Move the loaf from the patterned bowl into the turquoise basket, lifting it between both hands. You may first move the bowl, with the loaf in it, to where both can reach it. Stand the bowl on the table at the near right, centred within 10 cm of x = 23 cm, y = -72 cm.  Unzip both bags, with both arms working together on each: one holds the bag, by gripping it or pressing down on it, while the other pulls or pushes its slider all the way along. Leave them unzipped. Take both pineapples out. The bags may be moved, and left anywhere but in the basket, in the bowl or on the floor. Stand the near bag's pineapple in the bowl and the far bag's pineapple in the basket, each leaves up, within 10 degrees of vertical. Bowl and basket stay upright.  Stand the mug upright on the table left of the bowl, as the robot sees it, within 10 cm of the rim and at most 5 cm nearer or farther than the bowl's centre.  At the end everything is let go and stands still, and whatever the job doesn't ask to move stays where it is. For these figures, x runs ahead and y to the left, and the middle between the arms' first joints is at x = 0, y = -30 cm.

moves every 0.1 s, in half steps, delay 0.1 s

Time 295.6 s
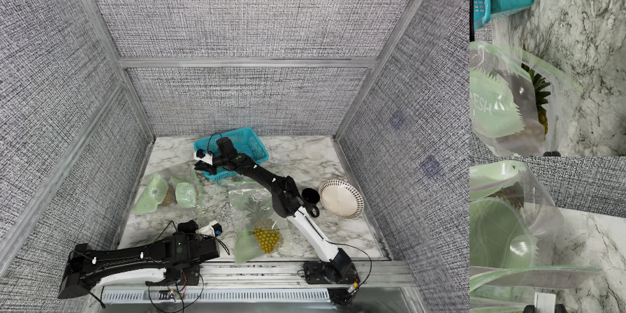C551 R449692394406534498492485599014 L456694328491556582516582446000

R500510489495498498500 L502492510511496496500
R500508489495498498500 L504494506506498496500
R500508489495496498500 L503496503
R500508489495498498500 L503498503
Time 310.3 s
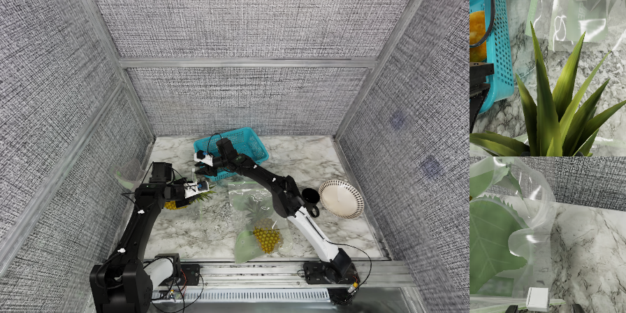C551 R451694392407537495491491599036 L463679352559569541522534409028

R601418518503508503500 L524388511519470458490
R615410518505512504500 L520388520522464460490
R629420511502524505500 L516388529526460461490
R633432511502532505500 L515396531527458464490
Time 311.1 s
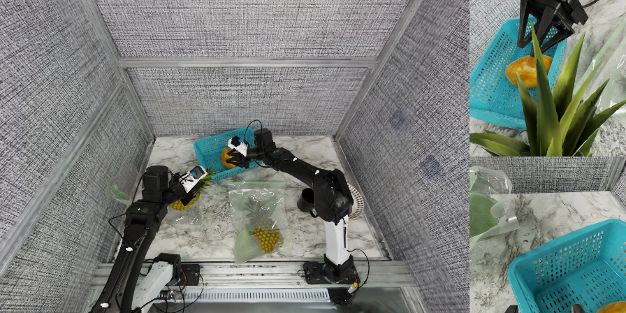C551 R495671395409537521521494598036 L469656354556543571564532430028

R649458520496556500500 L496420577532444466490
R649464514492558499500 L497420582534444467490
R647474504488562497500 L495424590537442466490
R648480497486564496500 L496422594540442465490
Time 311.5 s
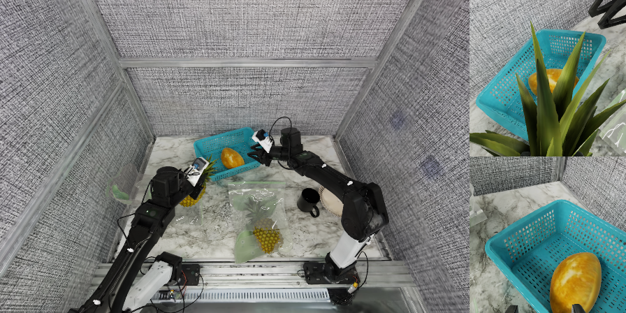C551 R520662395419536546547495588036 L471652362543532585581527449028

R648492487481566494500 L494430598540440465490
R649502480477568492500 L493426595540440463490
R649510474475570491500 L491422594542442464490
R651516470474572491500 L488412591545444463490
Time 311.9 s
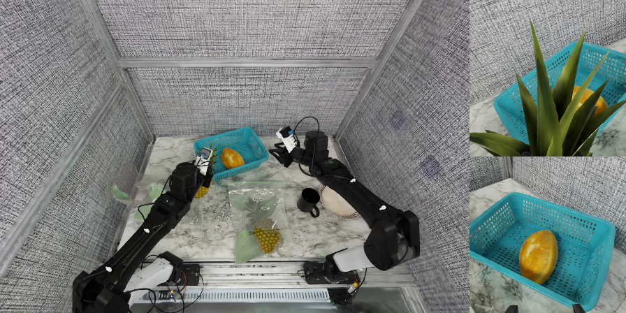C551 R544654390437538568573498569036 L473653375523523595594521472028

R654520468471572492500 L486414596544450465490
R657522467469574491500 L486410601541456466490
R610532479473552492500 L485404609541462468490
R561542490476532494500 L482404615542468470490
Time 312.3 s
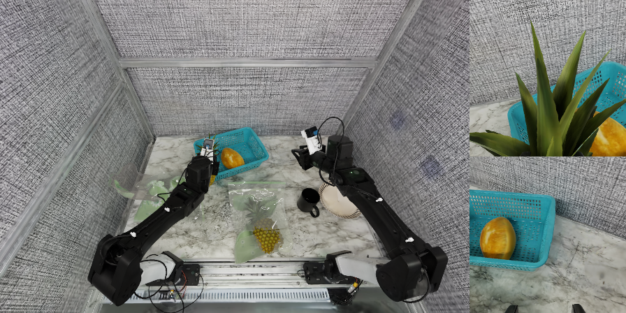C551 R566650384463544582591500541036 L474654390504515599599515494028

R526542501483516495500 L478412624537474475490
R515536506486510496500 L472424628533478480490
R510530507491506496500 L475434627530484482490
R508528508491506496500 L479442622529488484490
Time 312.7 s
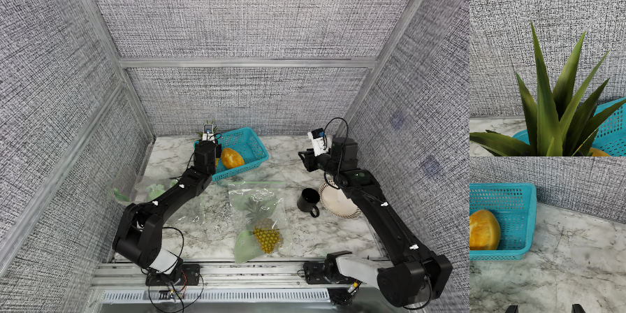C551 R568652383467548581593501537036 L471651410493509599599508507028

R508528508491504496500 L485456609528492486490
R508528508491504496500 L488468597525494487490
R506526507493504497500 L490486577524496491490
R505526509493504497500 L491494564524498491490
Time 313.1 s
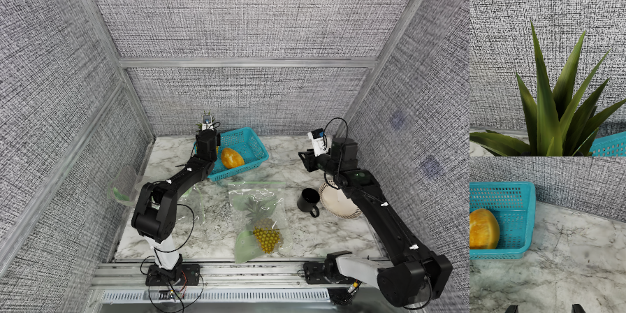C551 R569653383468548581593501536036 L468655424487507599599505512027

R505524509493504497500 L493504545524498491490
R505524509493504497500 L493512536523500493490
R505524509493504497500 L493516525523500493490
R505524509493504497500 L489528519522500494490
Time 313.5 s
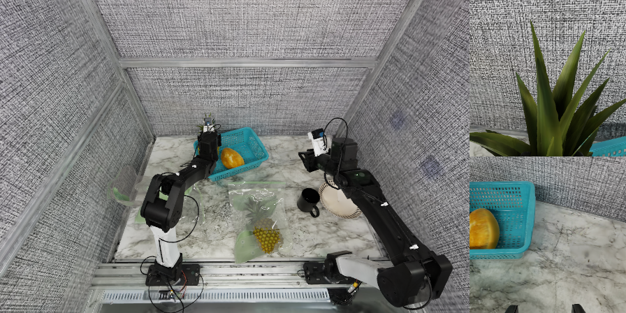C551 R569653383468548581593501536036 L468663429487506599599503513027

R505524509493504497500 L491534516519500495490
R505524509493502497500 L489534515517500497490
R502520505495502498500 L487524514517498497490
R501512503 L485516513519498497490
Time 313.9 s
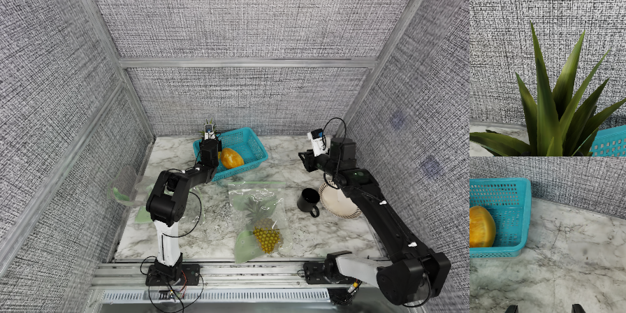C551 R569655384469551581594501535036 L469673430489505599599501511027

R502506501 L486512511518498499490
R502506501 L486510511516498498490
R500506500 L485508509515496500490
R499506502 L485508509513496499490
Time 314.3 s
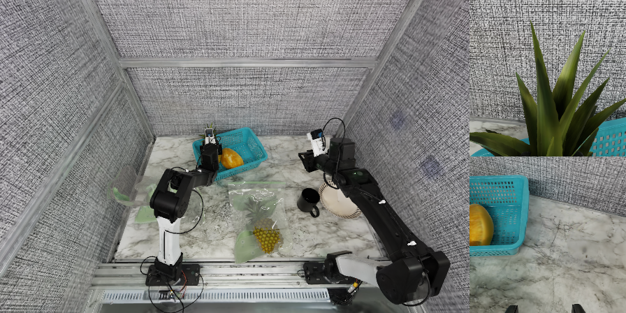C551 R569655384470551580594501535036 L469679430489503599599500511027

L485510509513496501490
L485516509513496501490
L487514510510498502490
L488514508507498503490
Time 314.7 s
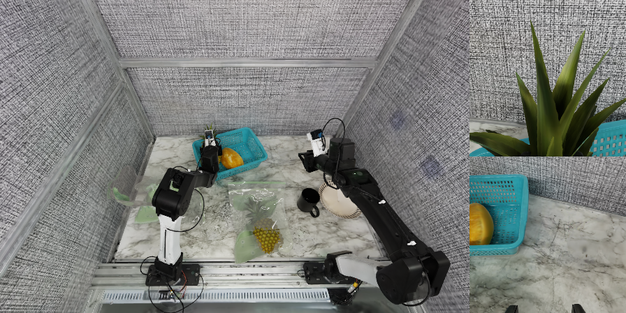C551 R569656384470551580594501534036 L469679430488499599599498512027

L488514508
L488514508
L488514508
L488514508
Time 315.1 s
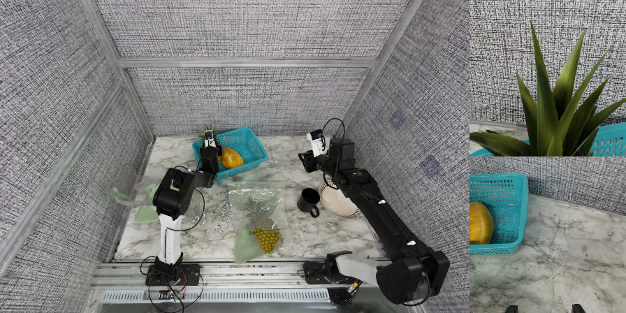C551 R569656384470552580594501534036 L468679430488498599599497512027

L488514508
L490514507
L494514504
L497512503496500505490
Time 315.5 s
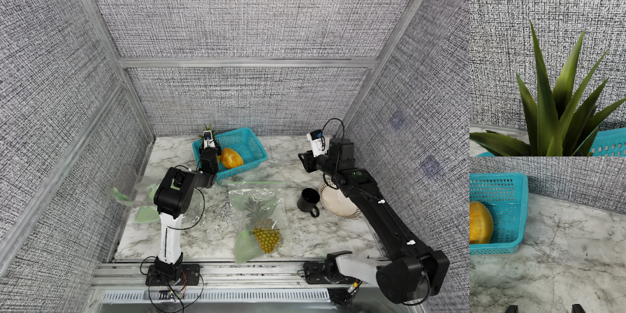C551 R569656384470552580594501534036 L467679431487495599599497513027

L497514501494500504490
L499514502494500504490
L499514502494500504490
L499514502494500504490
L499514502494500504490
L499514502494500504490
L499514502494500504490
L499512502494500504490
L497512501494500504490
L497510501494498504490
L497510501495498502490
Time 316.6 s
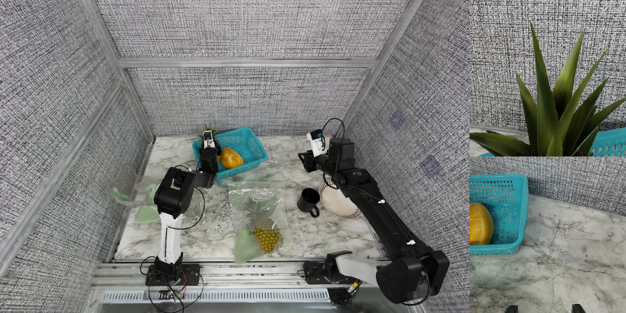C551 R569656384470551580594501534036 L467679431488495599599498512027

L497508501495498502514
L499506502495500502511
L499504502495500502527
L502488501503500499518
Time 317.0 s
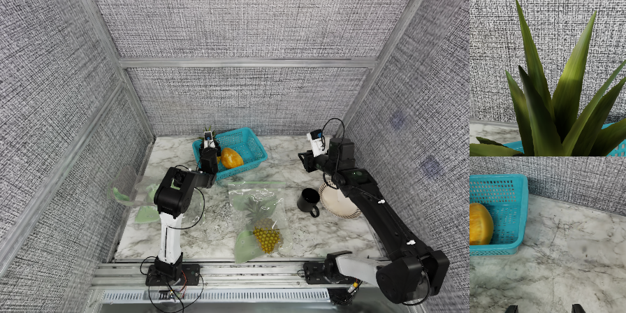C551 R569656384470551580594501534036 L467683431487500599599501513046

L506474487505500498521
L509466475508500497511
L515458446509500495506
L521438424511500494500
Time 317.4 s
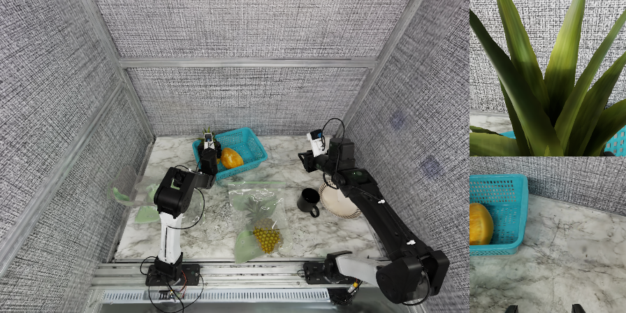C551 R569656384470551580594501534036 L466688428487505599599504513066

L528410407517502492500
L535392406521504492500
L532400407521512496495
L530416406519518502495
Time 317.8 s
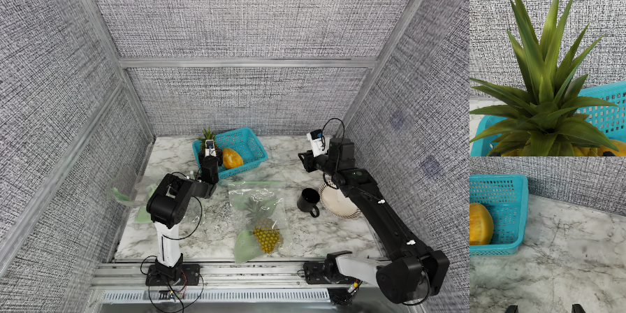C551 R569656384470551580594501534036 L470682414490505599599506510065

L535430406515532511485
L546432407514546517488
L555430406514558522483
L562436405513566525489
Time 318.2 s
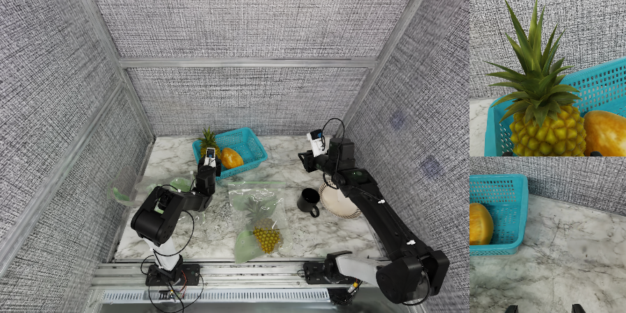C551 R569656384470551580594501534036 L472680399505506600598516494046

L564450404509568528483
L564466406506570531489
L558484410503570532485
L550498413501570533491
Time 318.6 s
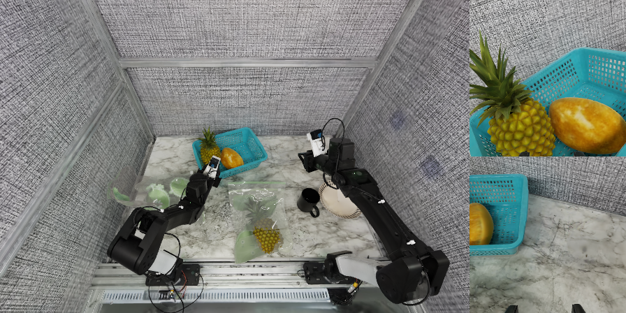C551 R569656384470551580594501534036 L479677385535510593588531463025

L546516415500570535488
L544526416500572535492
L540536419501572533491
L536542420501572533495
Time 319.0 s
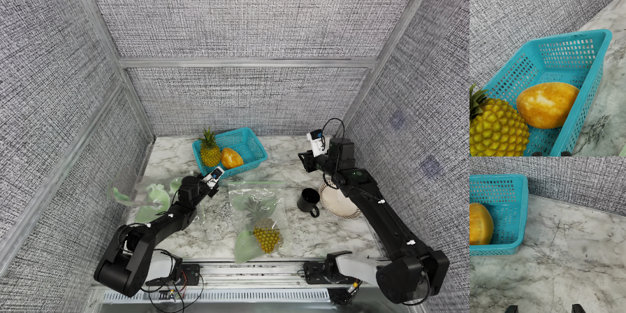C551 R569656384470551580594501534036 L483684375559524578565543438010

L537542427502568529490
L536542433503562523493
L536542453506548516500
L533548469505536509500
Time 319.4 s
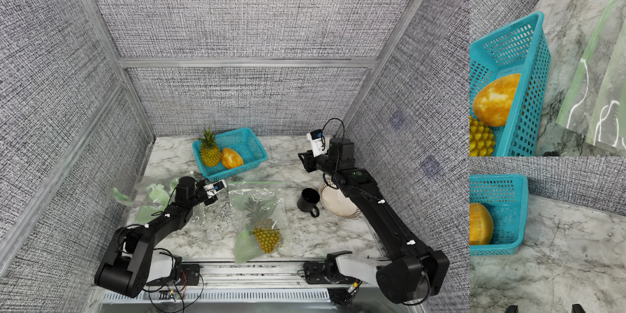C551 R569656384470551580594501534036 L486694366573536558538548421000

L532548486507524503500
L533538499512516497500
L529502508518510493500
L526470509522508490500
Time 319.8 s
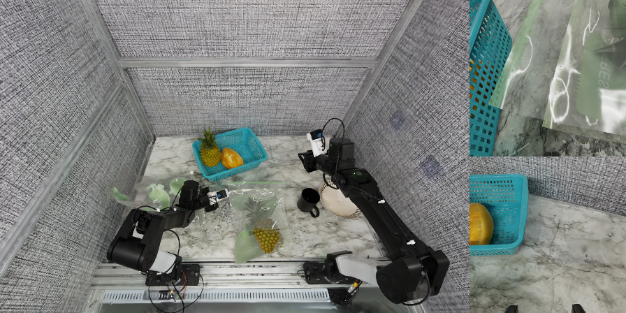C551 R569656384470551580594501534036 L487709364575545549530544415000

L524448511525506489500
L520450509520506489500
L520456504517506492500
L519460502514506493500
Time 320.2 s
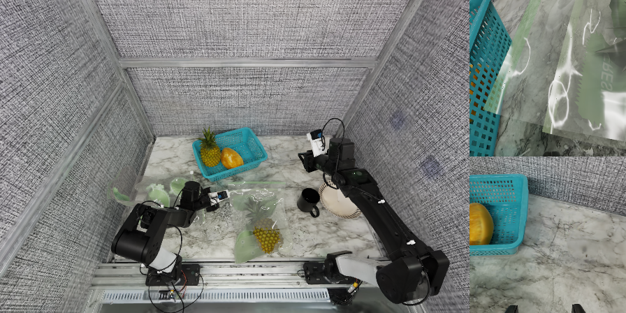C551 R569656384470551580594501534036 L488707365575541551530547417000

L517462501514506493500
L517462501512506492500
L517462501512506492500
L517462501512506492500
L517462501512506492500
L517462501512504492500
L517462501512504492500
L516462503512504492500
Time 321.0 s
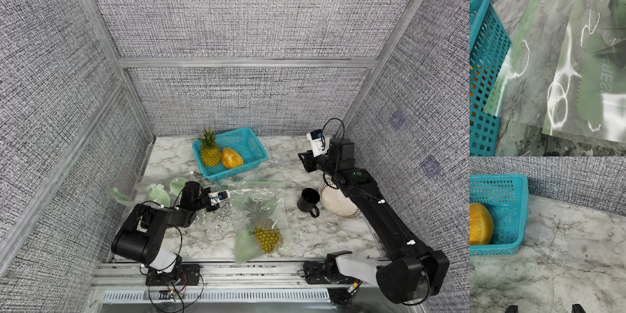C551 R569656384470551580594501534036 L488707364576541551529548417000

L514466504512504492500
L512466503510504491500
L512468503510504491500
L512470503510504493500
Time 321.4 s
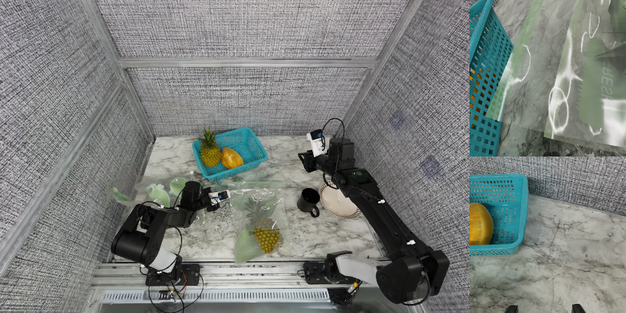C551 R569656384470551580594501534036 L489706365576540551529549418000

L512470503510502493500
L510470502510502493500
L510470502510502493500
L510470502510502493500
L510470502510502493500
L510472502510502493500
L510474502507502494500
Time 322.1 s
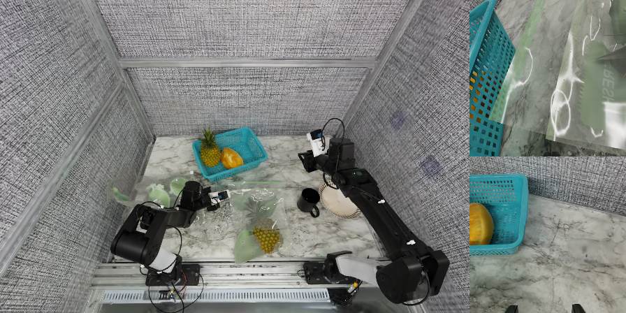C551 R569656384470551580594501534036 L489705365577538552529551419000

L507484499504502495500
L505490498
L505490498
L505492498
L505492498
L505492498
L505492498
L505492498
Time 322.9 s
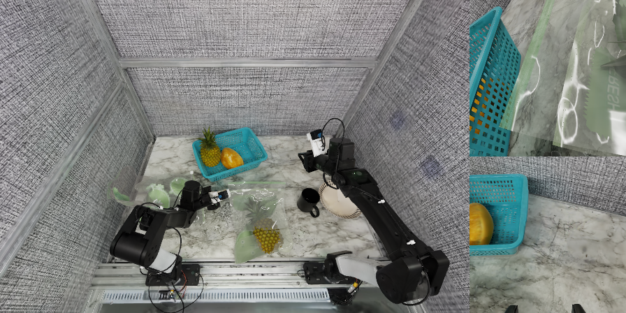C551 R569656384470551580594501534036 L490704365577537552529552420000

L505492498
L505492498
L505492498
L505492498
L503494499
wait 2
